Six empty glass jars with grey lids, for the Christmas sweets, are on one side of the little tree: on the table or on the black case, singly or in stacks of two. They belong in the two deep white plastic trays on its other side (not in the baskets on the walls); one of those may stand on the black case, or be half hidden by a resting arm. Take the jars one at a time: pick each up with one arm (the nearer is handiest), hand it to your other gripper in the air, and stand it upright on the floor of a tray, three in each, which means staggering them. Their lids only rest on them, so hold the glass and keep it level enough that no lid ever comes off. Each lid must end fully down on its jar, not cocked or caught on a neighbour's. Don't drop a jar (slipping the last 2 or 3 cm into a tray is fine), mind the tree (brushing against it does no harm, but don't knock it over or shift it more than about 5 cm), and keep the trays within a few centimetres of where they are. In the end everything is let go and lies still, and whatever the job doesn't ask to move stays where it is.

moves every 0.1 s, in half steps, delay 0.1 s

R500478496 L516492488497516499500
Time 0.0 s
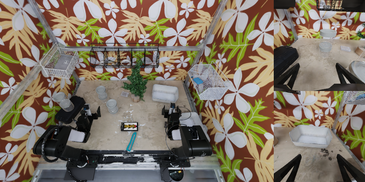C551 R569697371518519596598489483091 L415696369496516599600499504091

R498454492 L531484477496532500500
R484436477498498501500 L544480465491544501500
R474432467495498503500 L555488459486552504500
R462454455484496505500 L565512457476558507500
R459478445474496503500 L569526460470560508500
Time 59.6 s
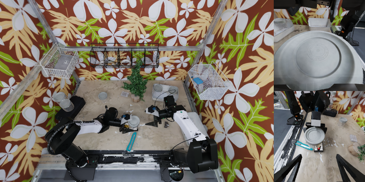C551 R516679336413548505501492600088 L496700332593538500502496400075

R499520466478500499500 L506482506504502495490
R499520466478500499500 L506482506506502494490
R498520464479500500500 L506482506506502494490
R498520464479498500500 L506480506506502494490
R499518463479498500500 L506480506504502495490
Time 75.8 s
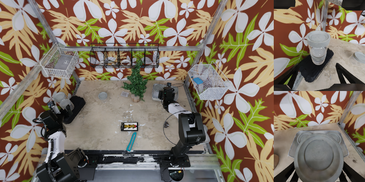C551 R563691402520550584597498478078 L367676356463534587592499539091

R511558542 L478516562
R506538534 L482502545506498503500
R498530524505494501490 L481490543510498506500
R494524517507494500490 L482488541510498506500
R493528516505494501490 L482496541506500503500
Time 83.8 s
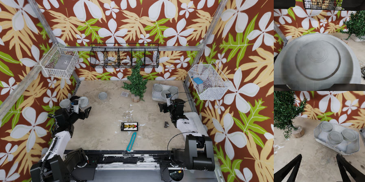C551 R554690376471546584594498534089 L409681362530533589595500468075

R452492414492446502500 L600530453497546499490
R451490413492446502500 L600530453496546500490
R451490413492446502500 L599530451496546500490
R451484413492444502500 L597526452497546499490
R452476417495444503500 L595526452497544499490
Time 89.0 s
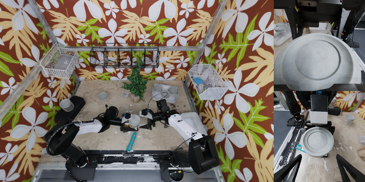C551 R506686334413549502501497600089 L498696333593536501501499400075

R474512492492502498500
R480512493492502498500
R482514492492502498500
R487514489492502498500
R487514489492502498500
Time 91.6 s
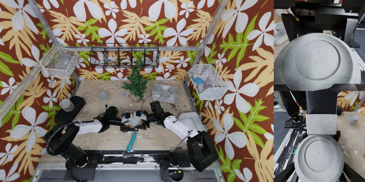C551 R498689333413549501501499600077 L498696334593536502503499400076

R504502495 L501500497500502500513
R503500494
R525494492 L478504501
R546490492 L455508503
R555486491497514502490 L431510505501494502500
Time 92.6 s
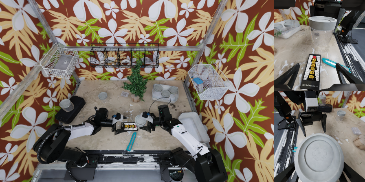C551 R509688332416550521524499597077 L481697334593535509510498400090

R526486517498558504490 L410496513498468501500
R532486519499560505490 L410498513498466501500
R537486520500562504490 L409500514497466502500
R540488521500564504490 L409502511497466502500
R545488522500564504490 L409504511495466503500
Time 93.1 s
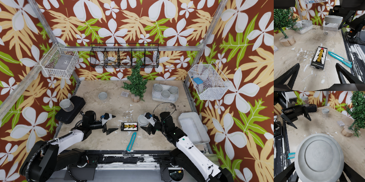C551 R513687332427549548554499584077 L463695336590533530532500405090

R550490522499566503490 L411506506495466503500
R559494521499566503490 L411506506494466501500
R564498518498568501490 L411508503494466501500
R574500519498568501490 L411510503492466502500
R578498519500570500490 L413512502491464501500
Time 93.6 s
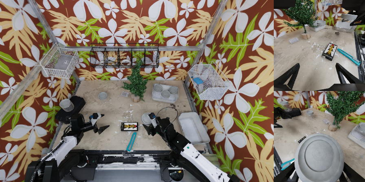C551 R520684333446546570579499561077 L444694340579532552554501416090

R583498519500570500490 L415512501493464500500
R585496515503568501490 L415512501493462500500
R591490514505570501490 L416510503493462500500
R595484512507570500490 L415508506495460499500
R596482509507568500490 L415508506495460499500
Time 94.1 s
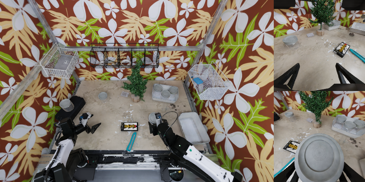C551 R532685335475548584596499529077 L426694342563532571575500434090

R596478506508568502490 L412508505496458498500
R597472503508568502490 L412506505496458498500
R595468500510566501490 L412504505496458498500
R597470496510566501490 L410498509499456498500
R598472494511566498490 L406496509500454500500
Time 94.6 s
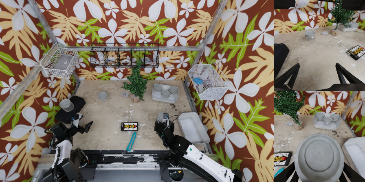C551 R547686335508548588600498492077 L409695343542532585590499456090

R601474490511566498490 L399500510498452501500
R604474488510568497490 L395502510498450501500
R608472486510568497490 L392502510498448501500
R606472482511566496490 L391498508498448501500
R602472480510564494490 L387494506499446503500
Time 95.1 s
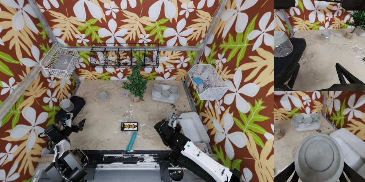C551 R562685334539547579590498456077 L393695345519532593598498481090

R601472478510562494490 L385492505499446503500
R598474477509560492490 L382488504500446504500
R588474476509556492490 L385486505501448506500
R565474480507540491490 L404478505502456508500
R552484481503536494490 L418474518504464511500
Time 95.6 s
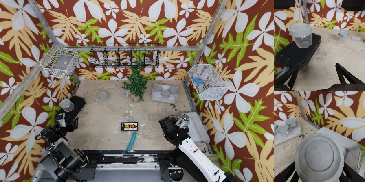C551 R579686331565547560568499426077 L377699345496536593600494507090

R543492479501532495490 L430476527506472510500
R539496480501532495490 L438482532505476509500
R533496481501528495490 L445480530505480509500
R528494481502524496490 L452472528507482512500
R527490482504522495490 L457472525507484512500
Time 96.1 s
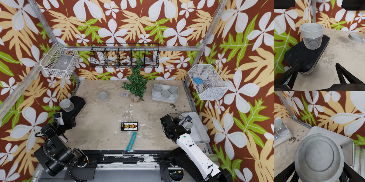C551 R584689329574549547554499416077 L370700349486536592598495517090

R525490483502520496490 L462478522505488509500
R523492484501518495490 L464480521505488509500
R521494485500518496490 L466480522504488507500
R519494484499514494490 L470480520504490507500
R517490485499512494490 L470478515504488507500
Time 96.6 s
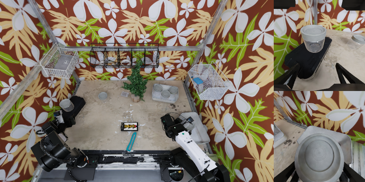C551 R587691328577550540545501411077 L368700352484535592598496518090

R514486487499508494490 L469478511504488507500
R513486490498506492490 L473480509504490507500
R513484490498504492490 L474480506504490507500
R513484490498504492490 L474480506503490505500
R513484490498504492490 L475480505503490505500
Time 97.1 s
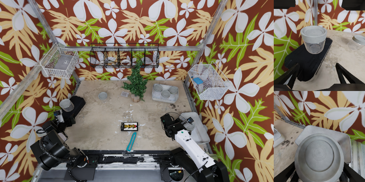C551 R587692327578550537543500410077 L368700353484535592598497519090

R511484491498504492490 L475480505503490505500
R511484491498502492490 L475480505503490505500
R511484491498502492490 L475480505503490505500
R511484491498502492490 L475480505503490505500
R511484491498504492490 L480484505503492505500
R511484491498504492490 L485490502502494503500
R511484491498502492490 L491494501
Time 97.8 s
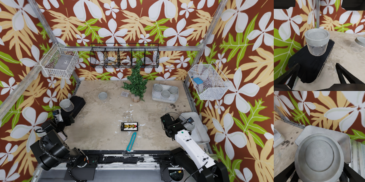C551 R587692327578550537543500410077 L365699354480534592598498522090

R509484492498502492490 L496496500
R510484494498502492490 L496496500
R510484494498502492490 L496496500
R510484494498502492490 L498494501
R509484495498502492490 L497494502
R509484495498502492490 L497496502
R509484495498502492490 L498494501
R509484495498502492490 L498496501
R509484495498502492490 L498496501
R509484495498502492490 L498496501
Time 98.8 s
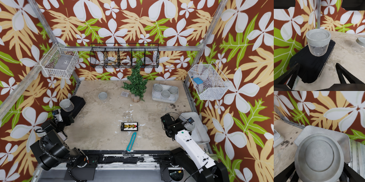C551 R588692327578550536542500409077 L365698354479534592597498523090

R509486495499502494490 L498496501
R507488496499502494490 L498496501
R505492497 L498496501
R503494498 L498496501
R503494501 L498496501
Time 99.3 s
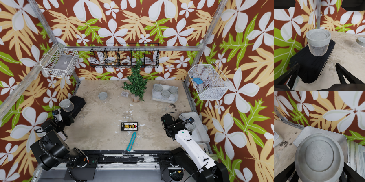C551 R588691326579550535542498409077 L365698354479534592597498523090

R503494501
R503494501
R503494501
R503494501
R503494501
R503494501
R503496501
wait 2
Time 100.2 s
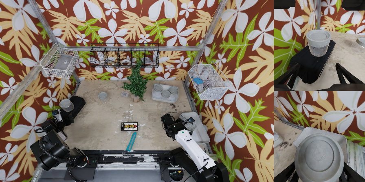C551 R588690326580549535541498409077 L365698354479534592597498523090

hold
hold
R511512496500510500490 L497502511
R523526489500522500490 L496506521
R537540483502534499490 L493514536
R542554477503540501490 L492522542
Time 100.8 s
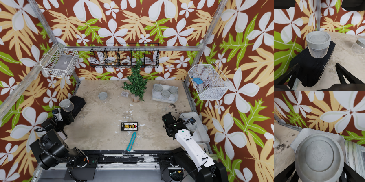C551 R591691325582548529535498406077 L364698356479533592597499523090

R547562473505544501490 L490524546
R547562473505546501490 L486520548
R546560475510546501490 L485518546
R545560478510546501490 L486518543
R529544483510532501490 L489514525
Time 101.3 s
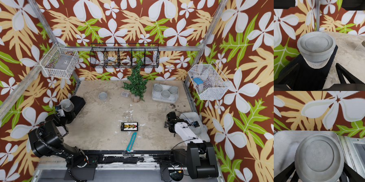C551 R601702320588548501504494400077 L363701366480533592598499522090

R524538486509526499490 L492516521
R523534489509522499490 L494516517
R524536486506522499490 L495520519
R524530486504518500490 L496520516
R520524491504512500490 L496518514
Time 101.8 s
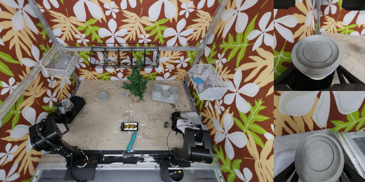C551 R608708318586548486486496401077 L361702371479532592597500523090

R518520492503508501490 L497518511
R514520492500506500490 L499520510
R511520491 L500522507
R512522488496502500490 L501522509
R511520487494502501490 L501522509
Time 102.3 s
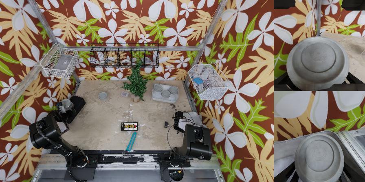C551 R612710318586548482479501402077 L360702373478532592597500523090

R509520488494502501490 L500520507
R503516489 L499518503
R498514489 L502518499
R497512488 L502518499
R497512488 L502518499
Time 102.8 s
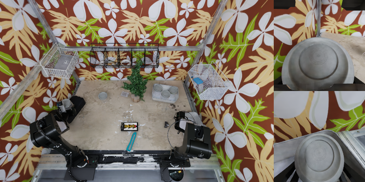C551 R613712318586548481478500403077 L360703374478532592597500523090

R497512488 L502518499
R496512486 L503518498
R496512486 L503518498
R495512487 L503520498
R496512486 L503520498
R496512486 L503520498
R496512486 L503520498
R496512486 L503520498
R496512486 L503518498
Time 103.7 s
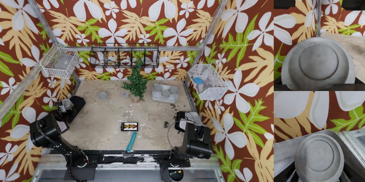C551 R614712318586548481478500402077 L360703375478532592597500523090

R496510489 L503510498
R497506495 L502506499
L502504499
L502504499
L502504499
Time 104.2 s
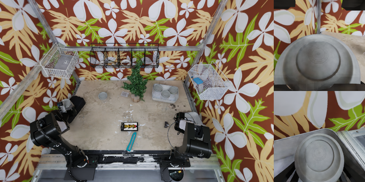C551 R613713317585548480478498402077 L360705375478533592597499523090

L501504497
L501504497
L501504497
L501504497
L501504497
L501504497
R499500498500500500514 L501504497500500500470
R499500498500500500513 L501504497500500500470
R499500498500500500511 L501504497499500498484
L501502497499500498486
R482486501 L503482498499502498486
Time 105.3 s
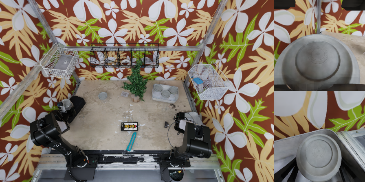C551 R613713317586547480478498403088 L360705375478533592597499523075

R466470506 L505460497499502498486
R457444509 L529454490499512498490
R457424509501498502500 L551450484501520502490
R457434502499484503500 L574462480501530502490
R454450497497470502500 L593484473498538501490
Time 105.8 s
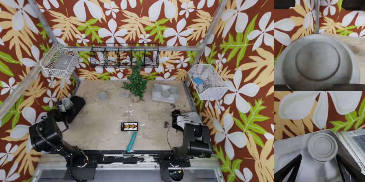C551 R607705320587547483481500402089 L363699373482533593598498520075

R453472499495458503500 L603500470497542499490
R455486503492452502500 L603500470497542499490
R457492509489450502500 L603494470499544503490
R455492517491448501500 L601488471502544503490
R452492526493446500500 L603488470502544503490
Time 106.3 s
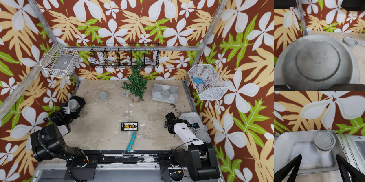C551 R598700321588548508509501400089 L379698369502534594600497499075

R451492527493444500500 L602492468501544502490
R449490528496444500500 L604494467501544502490
R447490529496444500500 L602496464500542500490
R444492531493444500500 L603498463498542501490
R439492531493444500500 L601498462498542501490
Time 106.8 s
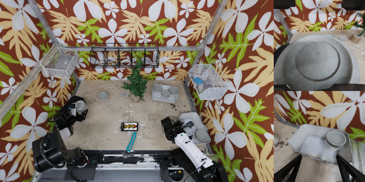C551 R589697325580547539543501410089 L397696364524533591597498475075

R436492533494444501500 L598498461498542501490
R431494533492442502500 L597502460498542501490
R426494536493442504500 L599504459497542499490
R419492540493440504500 L599502459499542498490
R411490545494438506500 L596500458499542498490
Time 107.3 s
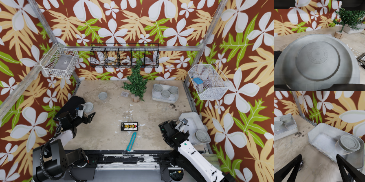C551 R578694329564545562571498429089 L414695359545534583588499453075

R404486547496438505500 L595500456500540500490
R402484546497436506500 L593498457500540500490
R398480543498434508500 L592500455500540500490
R402476539501434509500 L589500457500540500490
R399474534501432509500 L589498457500538500490
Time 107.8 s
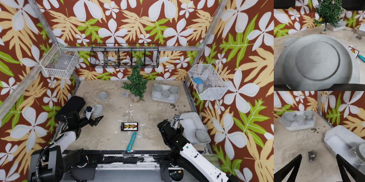C551 R565692335541548578590495456089 L432695354563535570574499433075

R401472528502430508500 L587496458500538500490
R402472523502428508500 L585492459502538499490
R403470517503428510500 L583490463502536499490
R406470513503428510500 L582490466502536499490
R408468510505428509500 L581486471503536501490
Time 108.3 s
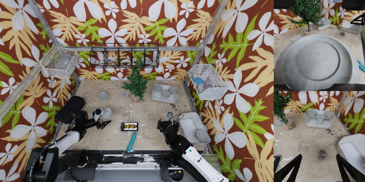C551 R553690338512551585599495490089 L450696346578536551556497417075

R407464508506426510500 L579482477504534500490
R407458503509424511500 L580478479506534499490
R407452499510422513500 L580482479506534499490
R405444496513420514500 L578480480508532498490
R404436494515420514500 L579476481510532497490
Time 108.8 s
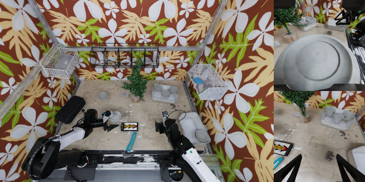C551 R544691338483556581597496523089 L467697340588537530534494406075

R405428493518420515500 L581474480510532497490
R406428490518420515500 L581476480510534497490
R407428487519420517500 L581476480510534497490
R408428485521422516500 L577478481510532497490
R423432487521436516500 L555480484509524495490
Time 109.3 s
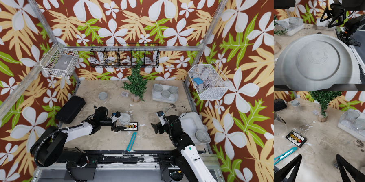C551 R535689336455558567583500556089 L483696336592538510513495401075

R424432489522444515500 L546484487509518495490
R426434492522450515500 L539490491507514496490
R428436496522454515500 L543488494507512496490
R432438495521458516500 L538486498509508495490
R440438496521464516500 L532486502508504493490
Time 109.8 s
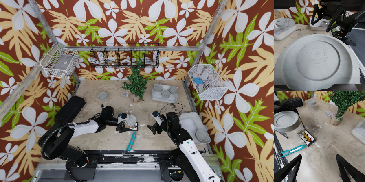C551 R526688334440558554568502573089 L492697333592538501503495400075

R445436497521466516500 L526486505508502493490
R448436498521470516500 L524486509506502494490
R449438500521470516500 L524484509506502494490
R450440497521472516500 L526482508506500494490
R453440499519472517500 L522484506504500495490
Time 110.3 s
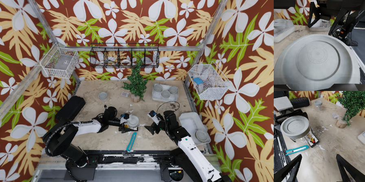C551 R521688333434558548560502580089 L496698333593537500502496400075

R459440501519476517500 L516484504504500495490
R463440501519480517500 L511484507504500495490
R468442500519482517500 L509484507504502495490
R469444499519482517500 L507482505504502495490
R472444500519482517500 L507482505504502495490
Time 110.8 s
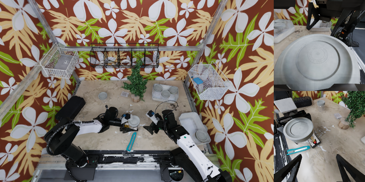C551 R519688333433558545557503582089 L497698333593537501502497400075

R471444498518482515500 L506482503504502495490
R471446498516484516500 L506482503504502495490
R472446500516484516500 L506482503504502495490
R472446500516484516500 L506482503504502495490
R472446500516484516500 L506484503504502495490
R472446500516484516500 L506484503504502495490
R472446500516484516500 L505488501
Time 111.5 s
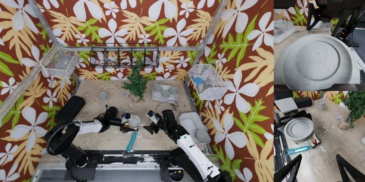C551 R519688334432558545557503582089 L498697333593537501502497400075

R476450498515486514500 L504490500
R482464497511488510500 L504492500
R487480494506490506500 L502492499
R491490493502492503500 L503492498
R493494495502494503500 L503492498
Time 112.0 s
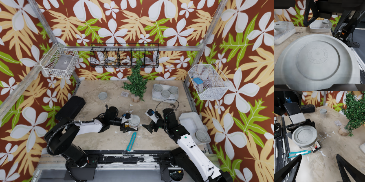C551 R517682334427551545553500585089 L498697333593536501502498400075

R495494496 L503492498
R495496496 L502492499
R495496496 L502492499
R495498496 L502492499
R495498496 L502492499
R497498495 L502492499
R497498495 L503492498
R497498495 L502494499
R497498495 L502494499
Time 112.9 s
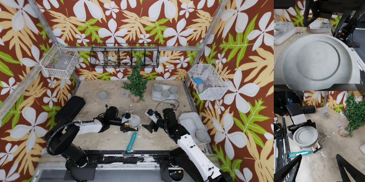C551 R516682334426550545552500585089 L498697334593536501502498400075

R497498495 L501496497
R497498495 L501496497
R498498497 L501496497
L501496497
L501496497
L501496497
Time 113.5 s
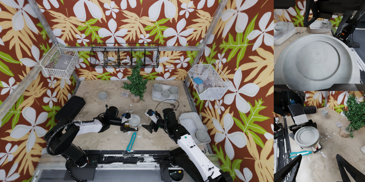C551 R516681334425550544551500586089 L498697334593536501502498400075

L501496497
L501496497
L501496497
hold
hold
hold
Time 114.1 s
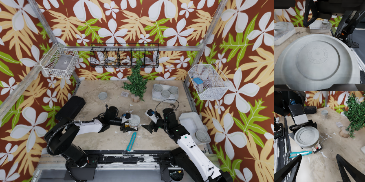C551 R516681334425549544551500586089 L498696333593536501502498400075

R492504498500484500500
R483508498500468500500
R477508497500456500500
R473516493499450498500
R468516484500444500500
R465514479501442502500
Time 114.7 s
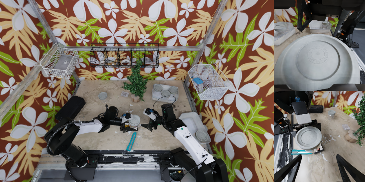C551 R512683335418550528533501595089 L498696333593536501501498400075

R458516480501448502500
R457522479499456503500
R464520477497466502500
R466518478497478502500
R471514482497486502500
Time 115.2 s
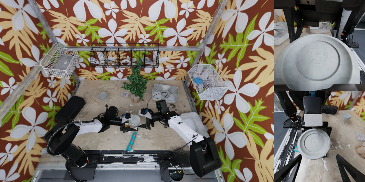C551 R505685335413550506507499600089 L498696333593536501501498400075

R475514485496492500500
R478518490493496500500
R486518492492500498500
R487520494492502498500
R487524494492502498500
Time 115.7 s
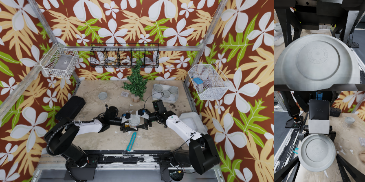C551 R501685334412548503501497600089 L498696333593535501501498400075

R484530493491502496500
R488534491490502494500
R495536491489504493500
R500534493489504493500
R502532492489504493500
